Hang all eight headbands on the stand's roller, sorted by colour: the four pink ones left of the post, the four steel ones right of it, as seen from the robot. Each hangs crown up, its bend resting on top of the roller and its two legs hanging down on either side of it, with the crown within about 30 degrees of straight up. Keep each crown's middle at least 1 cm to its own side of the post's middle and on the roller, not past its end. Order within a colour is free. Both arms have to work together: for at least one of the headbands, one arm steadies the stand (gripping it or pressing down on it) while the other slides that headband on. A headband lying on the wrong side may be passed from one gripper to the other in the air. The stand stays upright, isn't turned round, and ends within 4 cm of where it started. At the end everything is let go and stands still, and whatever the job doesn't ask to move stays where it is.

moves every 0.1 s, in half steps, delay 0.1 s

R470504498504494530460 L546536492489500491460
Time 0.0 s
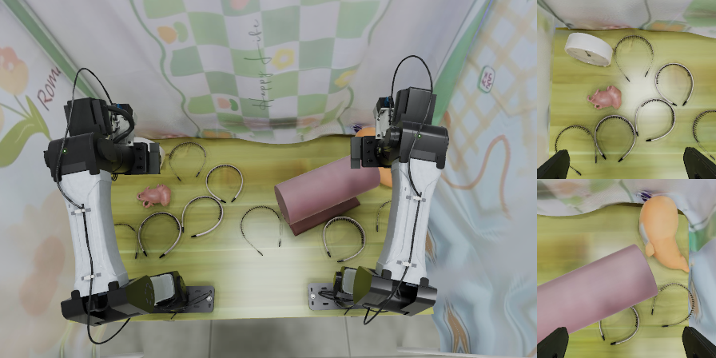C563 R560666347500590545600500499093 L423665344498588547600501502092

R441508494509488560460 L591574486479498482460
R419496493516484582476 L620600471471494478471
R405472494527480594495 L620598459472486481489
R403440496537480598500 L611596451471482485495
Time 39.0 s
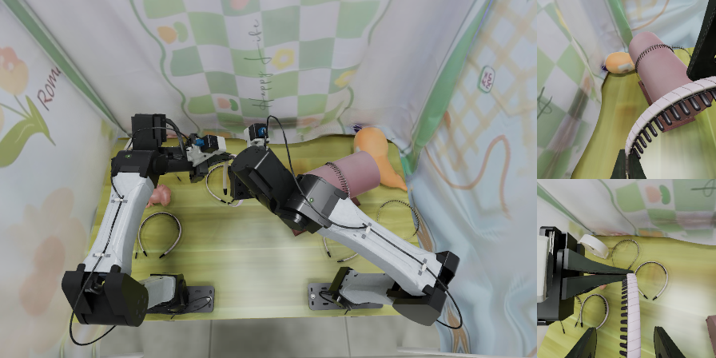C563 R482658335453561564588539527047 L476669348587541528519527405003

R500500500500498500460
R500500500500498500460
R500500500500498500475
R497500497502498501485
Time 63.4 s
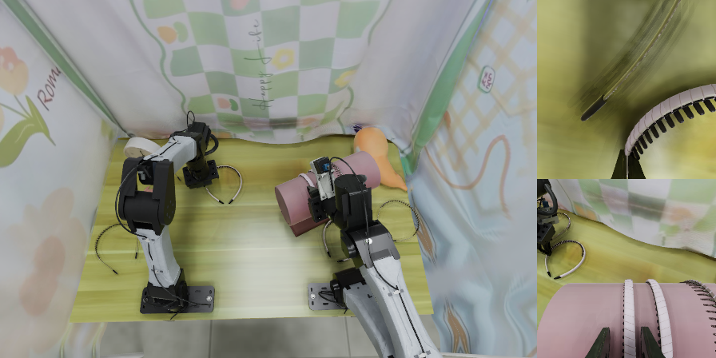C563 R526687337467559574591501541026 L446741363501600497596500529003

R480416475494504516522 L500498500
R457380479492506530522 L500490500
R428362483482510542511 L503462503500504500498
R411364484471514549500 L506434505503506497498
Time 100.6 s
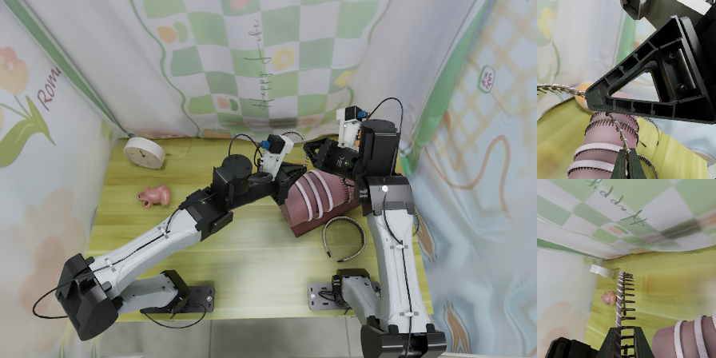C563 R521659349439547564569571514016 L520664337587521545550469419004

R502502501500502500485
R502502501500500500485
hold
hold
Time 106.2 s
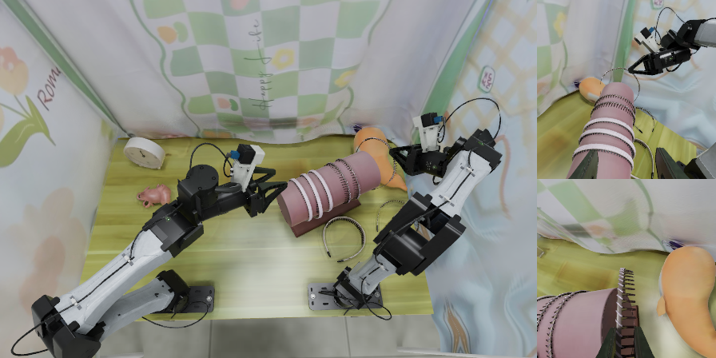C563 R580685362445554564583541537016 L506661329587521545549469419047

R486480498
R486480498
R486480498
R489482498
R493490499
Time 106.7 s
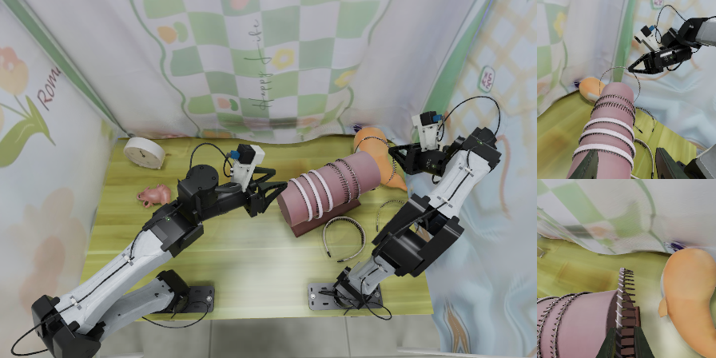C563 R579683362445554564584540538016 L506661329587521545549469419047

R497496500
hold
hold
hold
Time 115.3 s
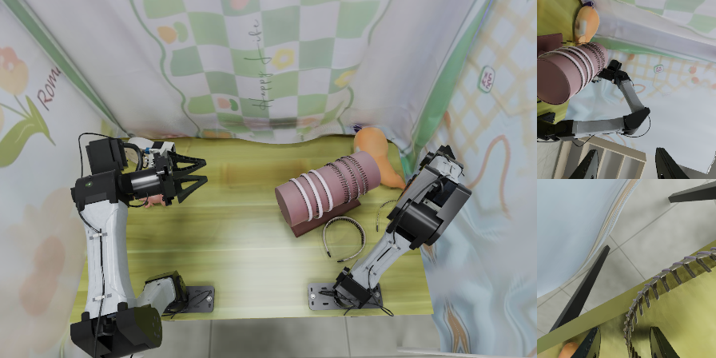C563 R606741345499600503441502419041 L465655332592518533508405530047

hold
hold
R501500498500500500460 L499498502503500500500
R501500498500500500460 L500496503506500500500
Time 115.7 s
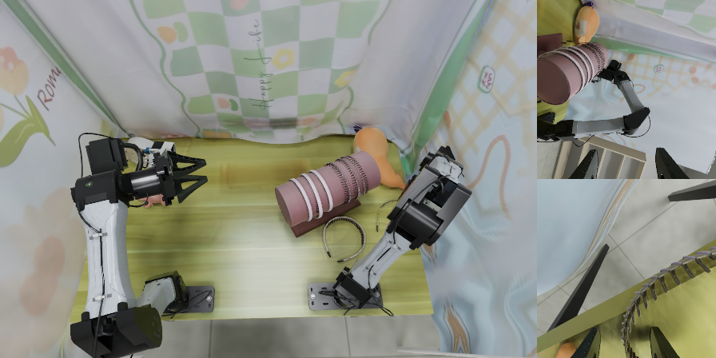C563 R606741345498600503441502419029 L465655332592518533508405530047

R501500498500500500483 L502496501
L503496497
R501492498 L503498497
R501486498
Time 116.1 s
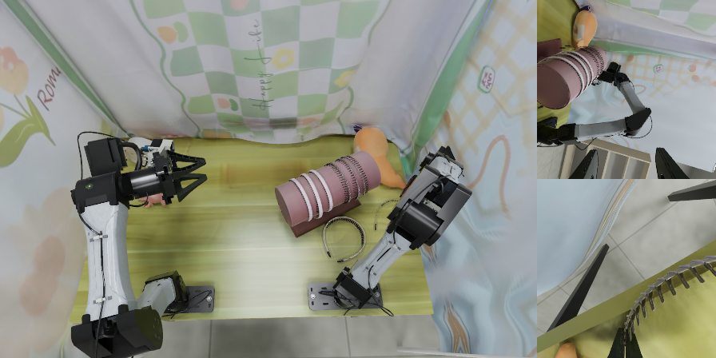C563 R606741345498600503441502419003 L464654333592518535509404526047

R502454501503498497497
R503422505505496494497
R503374515521482481497
R509332532540470466497
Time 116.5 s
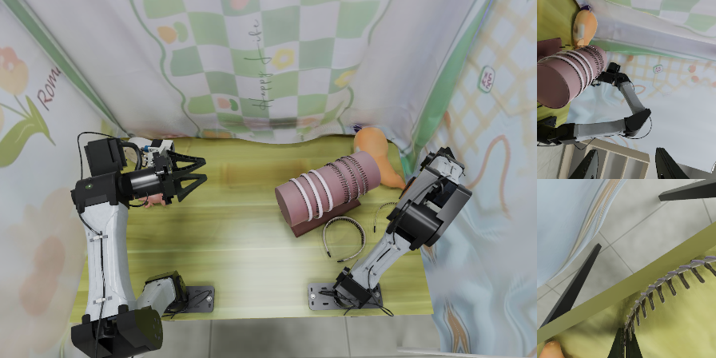C563 R604738343496600501442498418003 L464654333592518535509404527047

R494310532550456454497
R475318520552446449497
R450336515549438447497
R437346515547434445497
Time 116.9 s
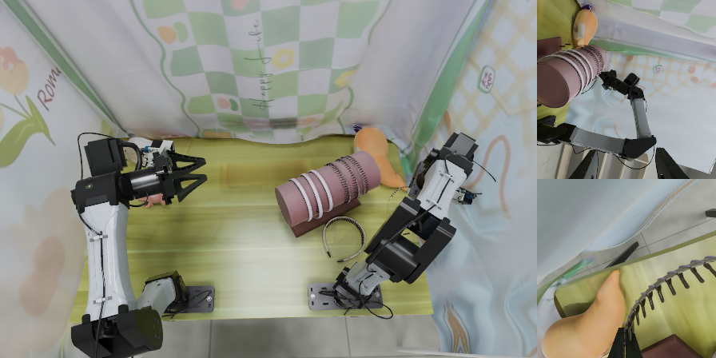C563 R604710346517594529463533413003 L464654333592518535508404528047

R422350517547432443497
R412352519547434443497
R396356519548432444497
R386362518549434447497
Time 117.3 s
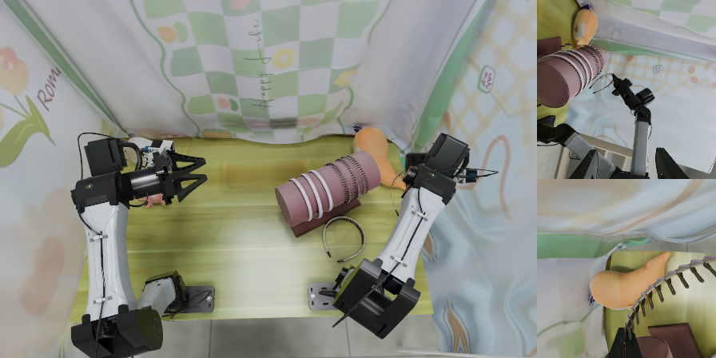C563 R594685350529573561506562422003 L464654333592518534508404528047

R372374517550432451497
R365382516550430454497
R355398512549428458497
R347410508550426461497
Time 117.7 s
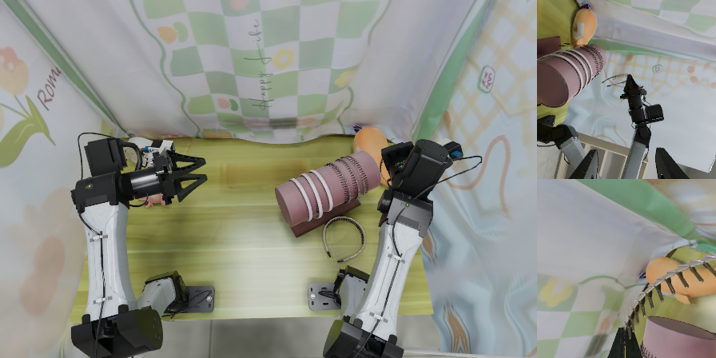C563 R574663354519543589548575454003 L464654332592518534508404528047

R341432503548422465497
R337448499546422468497
R332472493542418470497
R327488486540416469497
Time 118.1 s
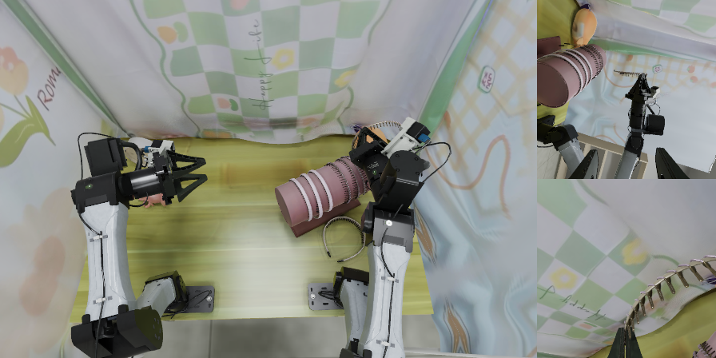C563 R550651356486513598571570501003 L464654332592518534508404528047

R326510472539414470497
R324526462537414469497
R329542445536414470497
R331552433535414472497
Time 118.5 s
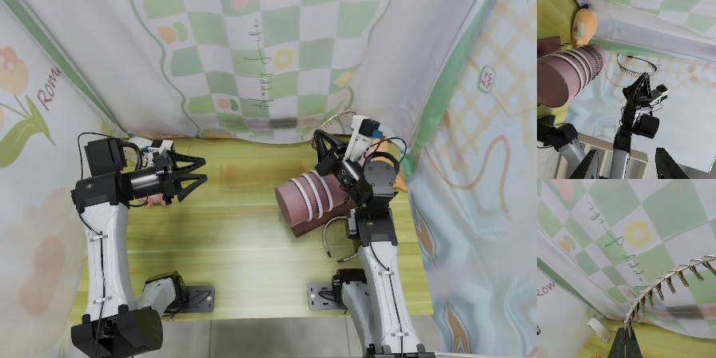C563 R522651353445495583569553549003 L464654332592518534508404528047

R339560414535414475497
R348560398535416478497
R362560381534418482497
R373552369537418484497
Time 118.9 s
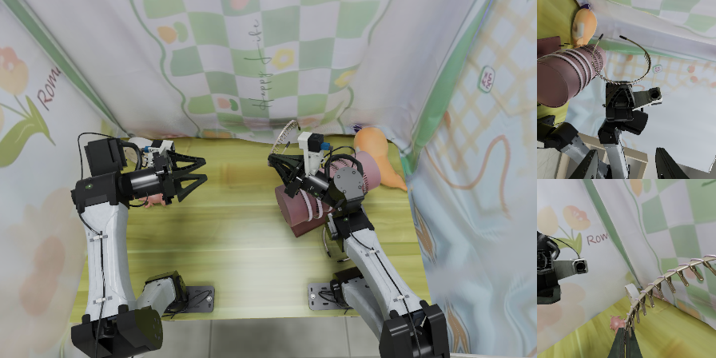C563 R496662342413492549543534583003 L464654332592518534508404528047

R392552362535422488497
R406550358533424492497
R443530401522450496497
R473514445513472498497
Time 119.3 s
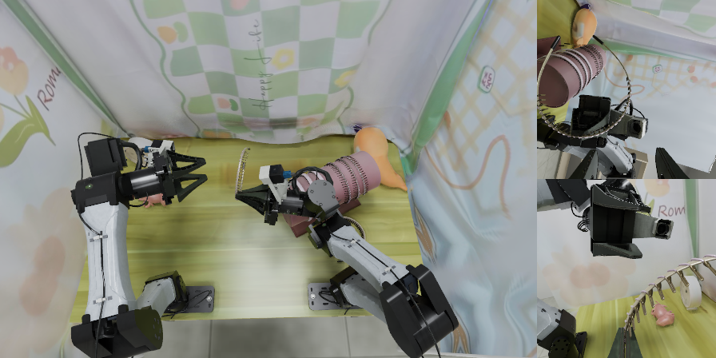C563 R478671322401492508506517598003 L464654332592518534508404528047

R494498476508490499497
R497494485506494500497
R498494487503494500497
R498494487
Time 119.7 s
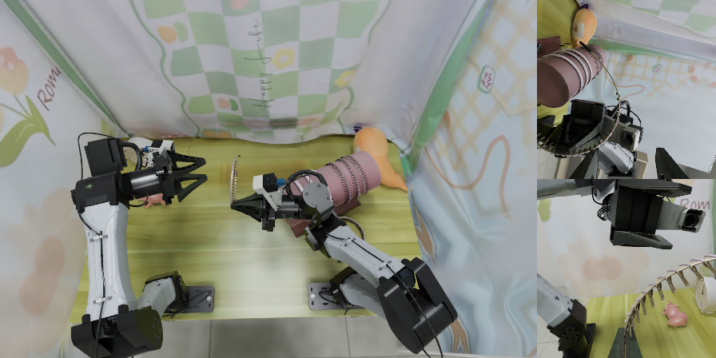C563 R476672318400493501500513599003 L464654332592518534508404528047

R498492490
R498492493
R500492497
R501494498
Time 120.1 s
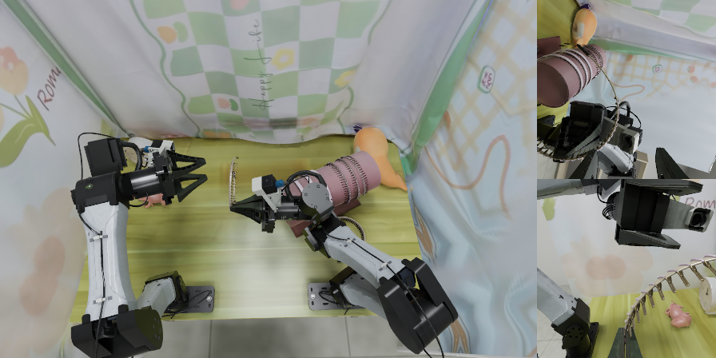C563 R476672317400493499498513599003 L464654332592518534508404528047

R500494500
R499496502
R499496502
R499496502
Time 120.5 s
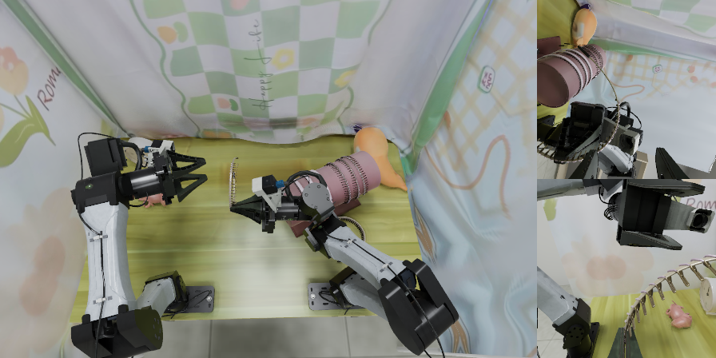C563 R476672317400493499498513599003 L464654332592518534508404528047

R499496502
R499496502
R499496502
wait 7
L515510507497500500490
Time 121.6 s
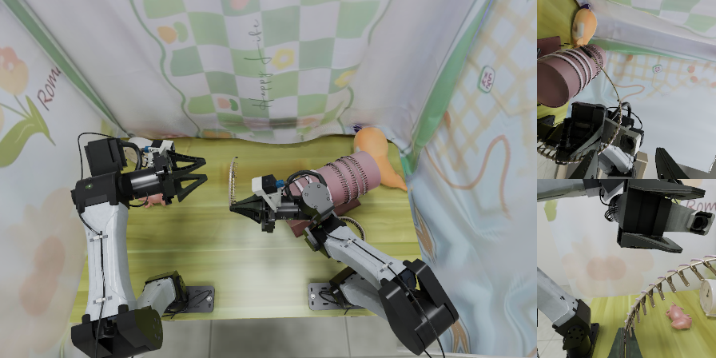C563 R476671317400492499498512599003 L464654332592518534508404528047

L528518516493500499490
L545524512477498496500
L552526513467494495500
L554526517467490495500
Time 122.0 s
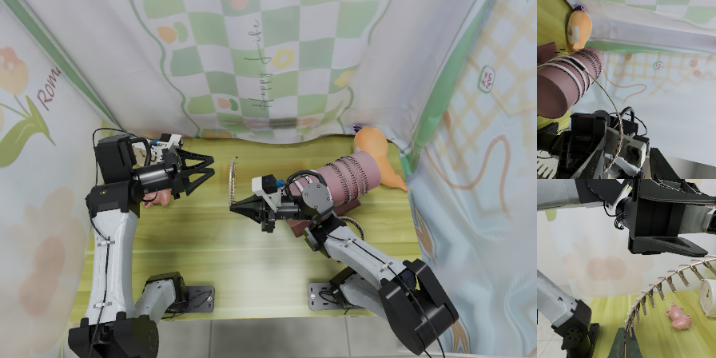C563 R476671317400492499498512599003 L470656336593516532509403520037

L554526523469488497500
L544520522473486498500
L533516520480486499500
L516512519486486501500
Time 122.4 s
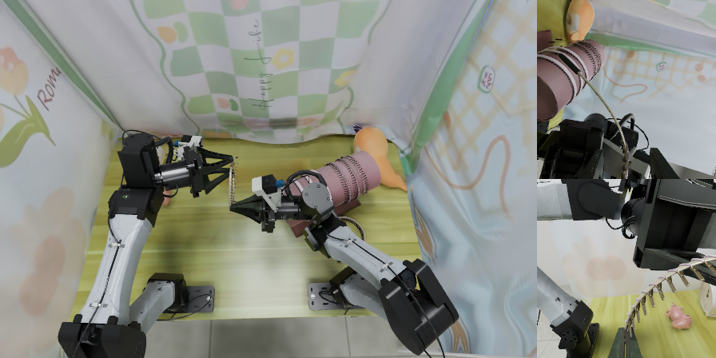C563 R476671317400492499498512599003 L479658338594516530507405529037

L505510512489488501500
L499506510493490502500
L501504508497494503500
L500502506
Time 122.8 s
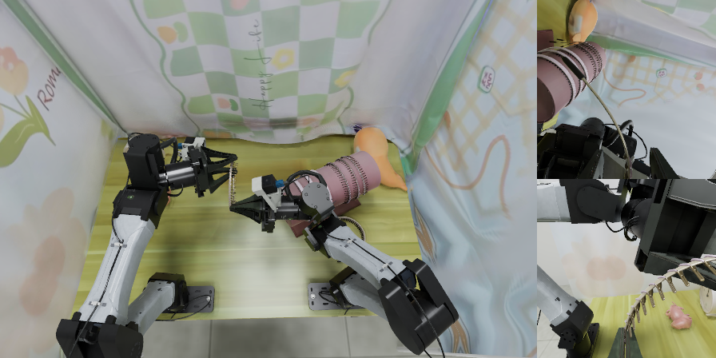C563 R476672317400493499498512599003 L480659339593517532506406534037

L500502506
L499500504
hold
hold
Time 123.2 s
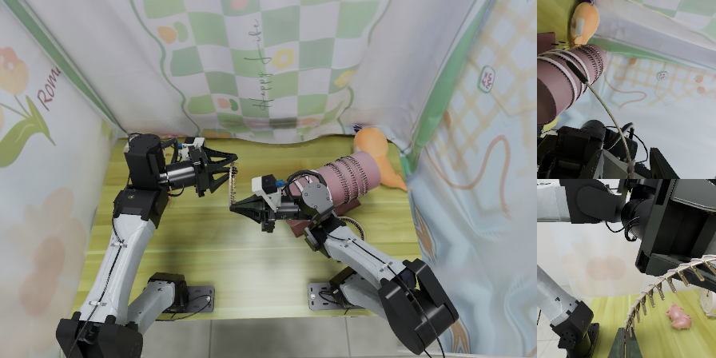C563 R476672317400493499498512599003 L480660339592519533506406535037

L502496501
L500496500
L500496500
L500494500
L500494500
L500494500
L500494500
L500494500
L500496500
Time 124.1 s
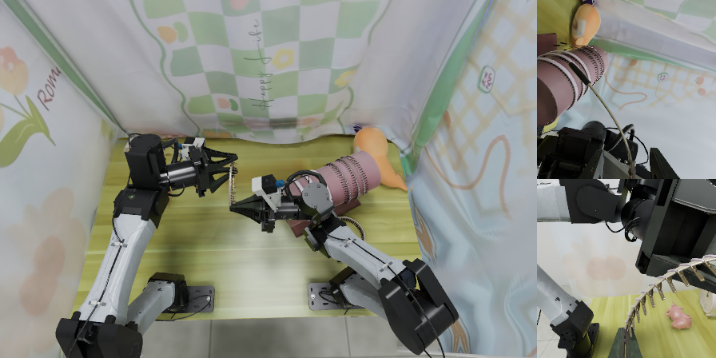C563 R476672317400493499498512599003 L480660340592519534507407535037

hold
hold
hold
L500498500501500498462
L500498500500500500462
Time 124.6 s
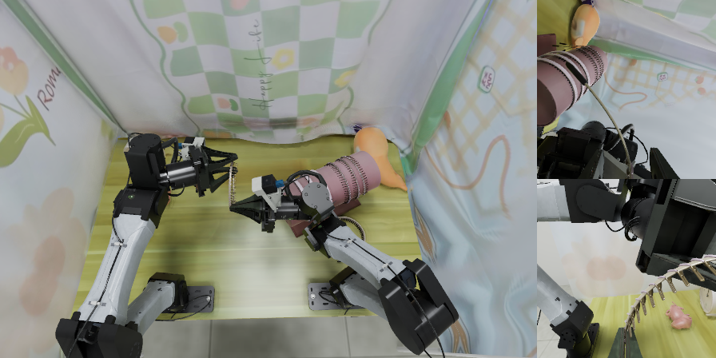C563 R476672317400493499498512599003 L480660340592519534507406534025

L500500500498500499488
hold
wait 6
R506502500500500500529
R511502499500500500529
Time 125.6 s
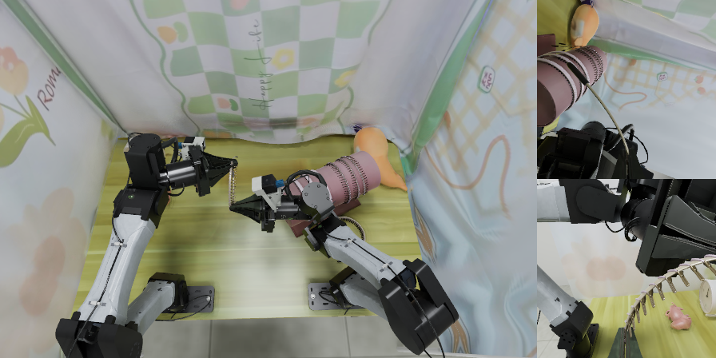C563 R476671317400492499498512599008 L480660340592519534507406534002

R533500502499504502518
R554498502499506502500 L500502500
R566482504492520503500 L507498514490496502498
R564470502482528506500 L511492528480494504498
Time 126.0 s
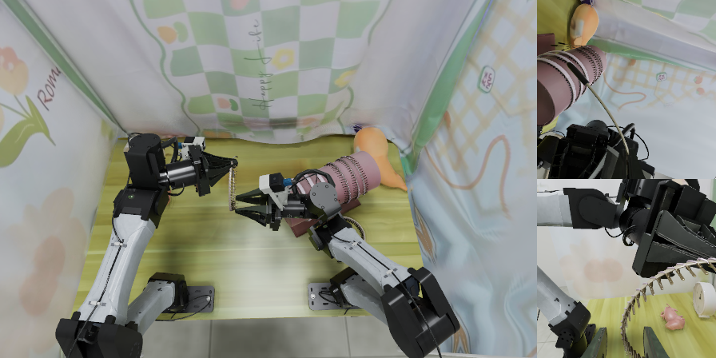C563 R481669318400491502501511599031 L481660340592519534506407535002

R565450501478546513517 L528484559461484511498
R569440509474562517517 L539478584447476518498
R585442512475576520508 L550492598435466529498
R599442514478584523500 L553508604430460538498
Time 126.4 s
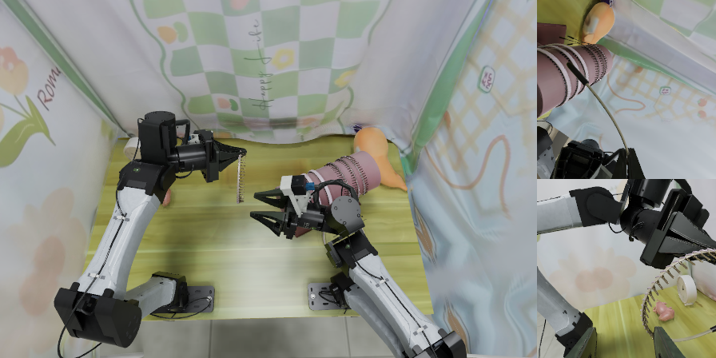C563 R491662315403490523520523595047 L487658348590533530510420559002

R605450522483584525500 L554532594435456547498
R606462533486584525500 L552548584440454554498
R586484556483580523500 L530542557462462544498
R567494569483578520500 L509528542484472528498
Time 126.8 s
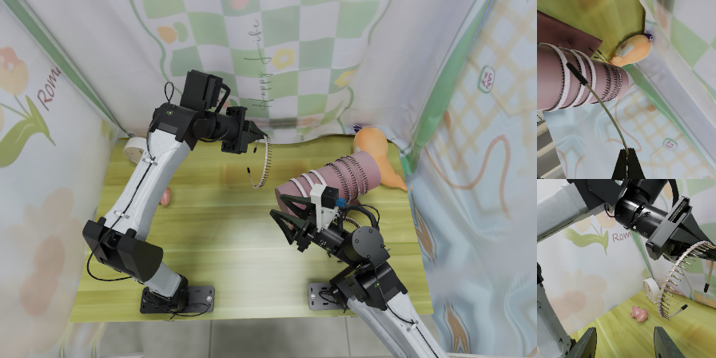C563 R503658314418487556549534580047 L498663360574564522515452587002

R558506574483576517500 L489512522496480517498
R556518572482578511500 L488502511499488510498
R556530564482578508500 L493504505501494508498
R558542552480578504500 L496506502499496507498
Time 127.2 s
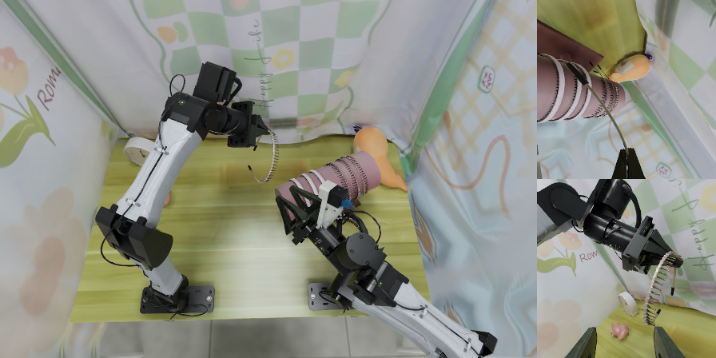C563 R507657320437487577566544561047 L498665363566570526511457590002

R561554537479580500500 L497506503499496507498
R564562524480580496500 L499504502499498504498
R565556514483572496500 L499506502
R567550508487564494500 L499504502
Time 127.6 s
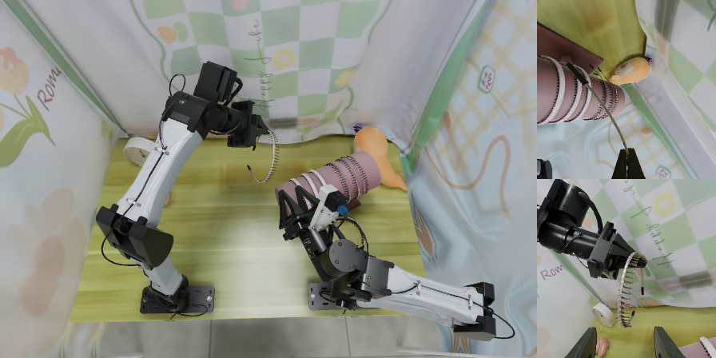C563 R510661323461493592579549537047 L498665364565571526511457590002

R554538507491546495500
R539530507495532496500
R524524505497520497500
R513524503498512496500
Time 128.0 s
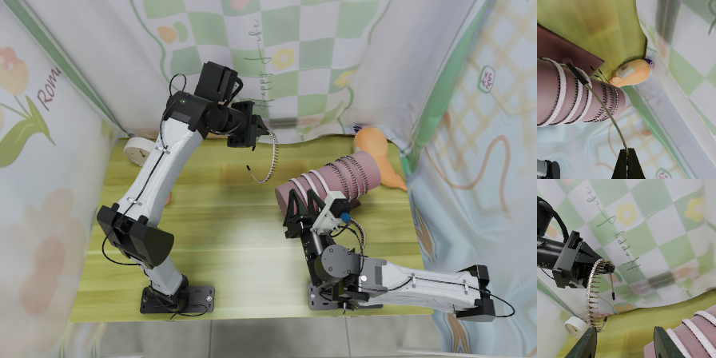C563 R517663324480497598585550519047 L498666364564572526511458590002

R506522502498508496500
R503522503498504496500
R502516501
R502508501
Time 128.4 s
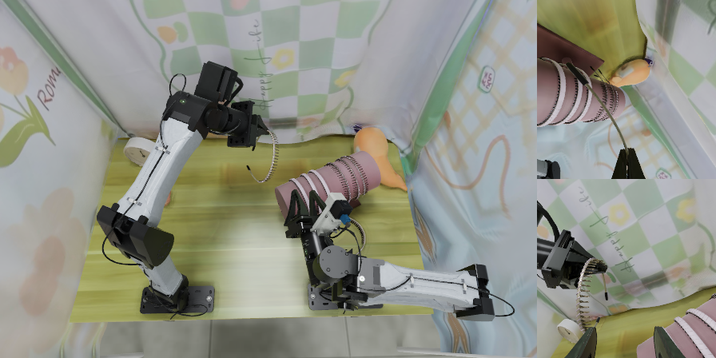C563 R518665324484498599586549515047 L498665364564572526511458590002

R502506501
hold
hold
hold
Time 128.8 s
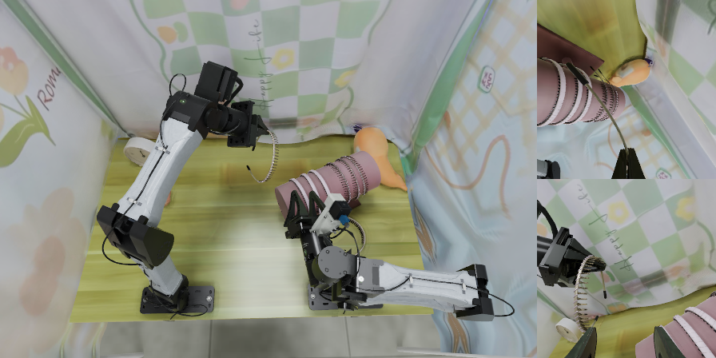C563 R518666324484498599586548515047 L498665364564572526511458590002

hold
hold
R470476511495500496500
R441454523489502491500
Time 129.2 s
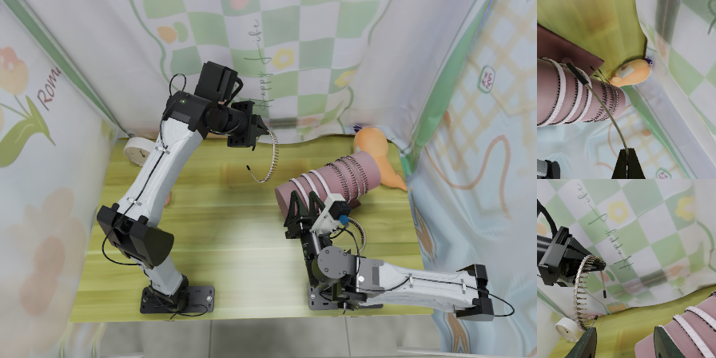C563 R517667324484499599587547515047 L498665364564572526511458590002

R427440535487502494500
R431438541488500505500
R453454549492498512500
R464466557497496513500
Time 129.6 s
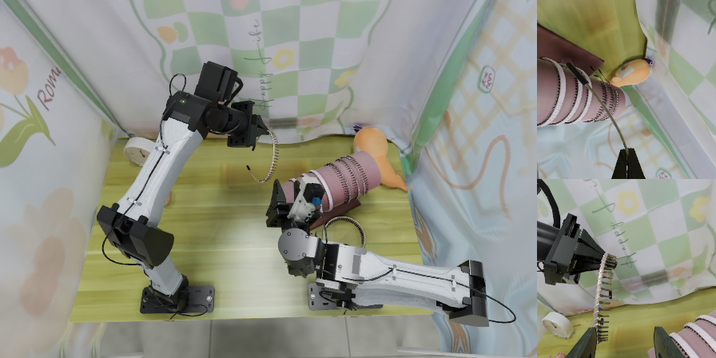C563 R507662330488508599592538509047 L498665364564572526511458590002

R476476556501494511500
R477476551501492508500
R478476531502490504500
R481476516503490503500 L503498497
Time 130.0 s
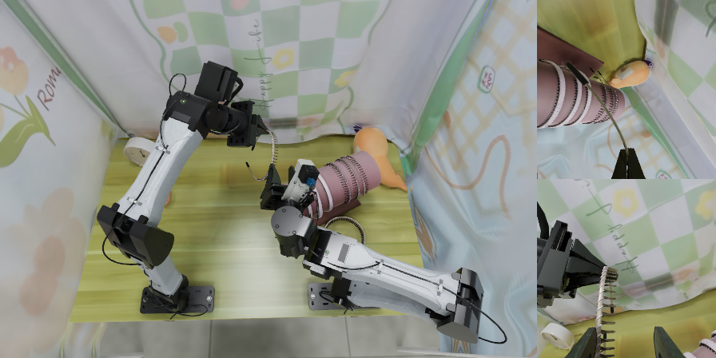C563 R506661339489509599591542506047 L497666364563573527511457590002

R483478507503492503500 L504496493
R485478505503494503500 L505494491
R490478505 L502498494
R493476505
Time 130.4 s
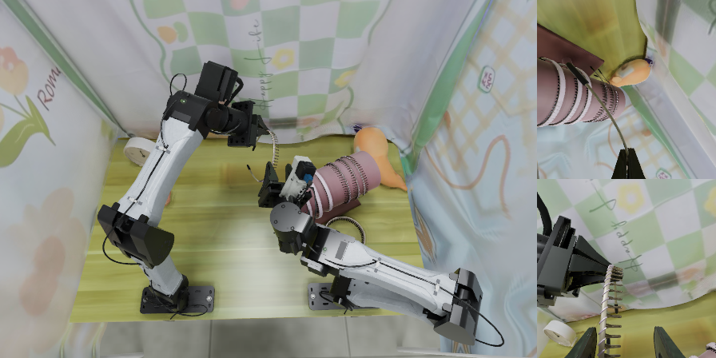C563 R504662340486510599591541509047 L498666364565572526511458590002

R497474503
R499480502
R500492500
hold
